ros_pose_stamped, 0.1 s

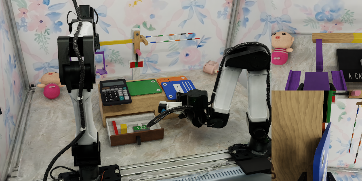R 263 -91 122, 100 3 -8, 8 1 100, 25. L 455 267 296, 80 0 -60, 0 -100 0, 26. Camera -658 297 701, 85 -19 -49, -21 -98 0
right_pose: {position: {x: 0.2629, y: -0.0908, z: 0.1215}, orientation: {x: 0.508, y: 0.529, z: 0.487, w: 0.475}}
right_gripper: {position: 0.0251}
left_pose: {position: {x: 0.4545, y: 0.2670, z: 0.2960}, orientation: {x: -0.894, y: -0.001, z: -0.448, w: 0.002}}
left_gripper: {position: 0.0258}

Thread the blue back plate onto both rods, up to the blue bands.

right_pose: {position: {x: 0.2634, y: -0.0904, z: 0.1231}, orientation: {x: 0.508, y: 0.527, z: 0.489, w: 0.474}}
right_gripper: {position: 0.0241}
left_gripper: {position: 0.0000}
